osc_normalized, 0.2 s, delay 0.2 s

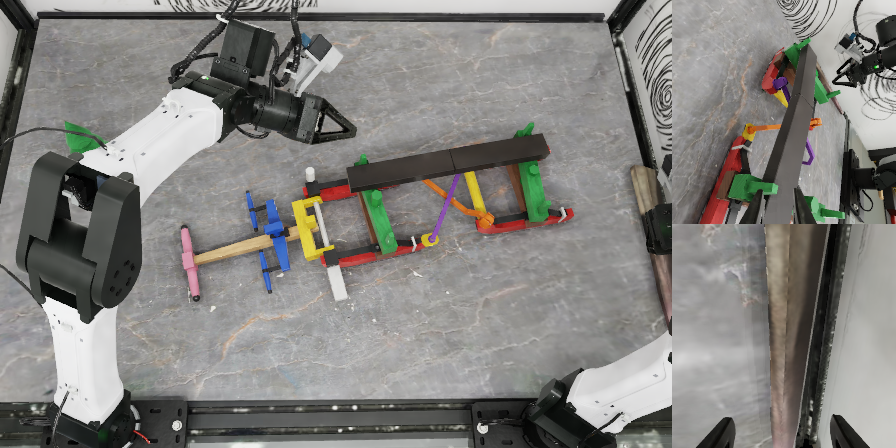R 261 -530 65, -1 -17 -99, 3 -99 17, 59. L 414 -26 148, -3 -91 -42, -57 -33 75, 17. Camera -7 5 853, 36 -2 -93, -1 -100 2

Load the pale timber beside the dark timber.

[-0.005, 0.002, -0.004, 0.002, 0.007, 0.005, -0.30, 0.000, 0.000, 0.000, 0.000, 0.000, 0.000, 0.62]
